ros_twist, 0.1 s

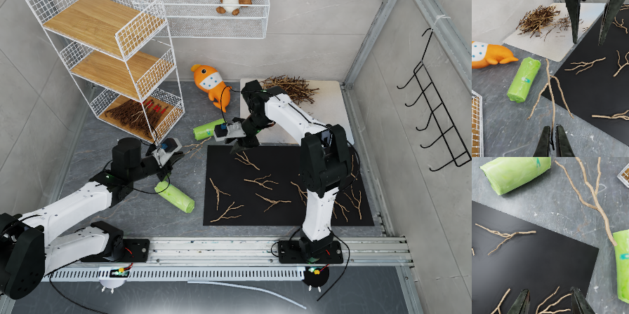R 311 -50 139, -15 56 -82, 94 34 7, 36. L 268 113 151, 59 -69 -41, -80 -56 -22, 5. Camera -173 -47 891, 51 -2 -86, 0 -100 3

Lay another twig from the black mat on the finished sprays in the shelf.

right_twist: {linear: {x: -0.107, y: 0.052, z: -0.078}, angular: {x: -0.35, y: 0.21, z: -1.19}}
right_gripper: {position: 0.043}
left_twist: {linear: {x: -0.053, y: 0.261, z: -0.014}, angular: {x: -0.12, y: 0.08, z: 0.54}}
left_gripper: {position: 0.000}
